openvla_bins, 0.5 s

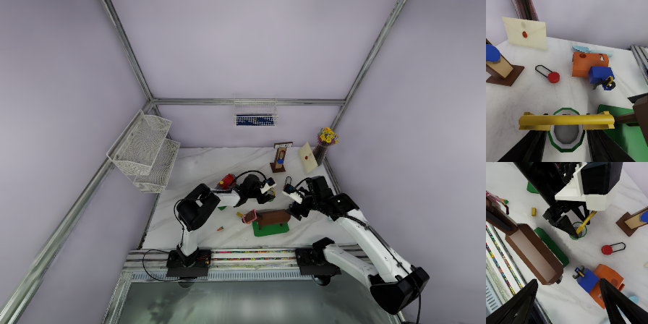R 230 195 751, -43 24 87, 54 -71 45, 85. L 155 172 886, 84 11 54, 30 72 -62, 52. Camera 892, 1 -63 -77

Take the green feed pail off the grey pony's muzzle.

128 128 128 128 128 128 230 129 129 129 128 128 129 31
